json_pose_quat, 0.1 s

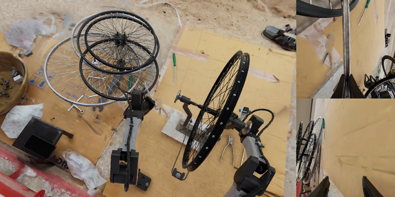R 569 -115 64, 50 73 -47, 6 -57 -82, 53. L 396 293 153, 71 -19 -68, 60 -34 72, 9. Camera 52 143 1040, 36 19 -91, 47 -88 0
{"right": {"position": [0.569, -0.115, 0.064], "rotation": [0.455, -0.852, 0.093, -0.241], "gripper": 0.053}, "left": {"position": [0.396, 0.293, 0.153], "rotation": [0.296, 0.772, 0.494, 0.269], "gripper": 0.009}}

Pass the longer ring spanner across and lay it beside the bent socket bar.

{"right": {"position": [0.593, -0.086, 0.086], "rotation": [0.519, -0.815, 0.093, -0.239], "gripper": 0.054}, "left": {"position": [0.439, 0.278, 0.180], "rotation": [0.361, 0.755, 0.454, 0.308], "gripper": 0.000}}
